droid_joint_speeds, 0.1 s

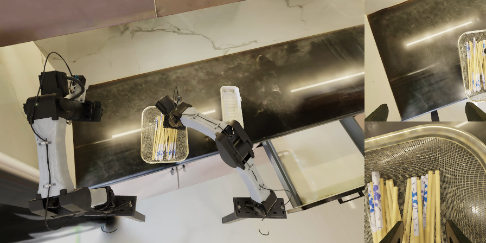R joints 48 133 107 -46 10 52, 373 57 46, 34 11 -94, -7 -99 -14, 51. L joints 12 78 97 -84 7 12, 278 349 313, 45 -3 -89, -3 -100 1, 92. Camera -110 11 996, 46 1 -89, 1 -100 0

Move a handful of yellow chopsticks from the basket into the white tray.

[0.00, 0.00, 0.02, -0.02, 0.00, 0.00, 0.43, 0.00, 0.00, 0.00, 0.00, 0.00, 0.00, 0.00]
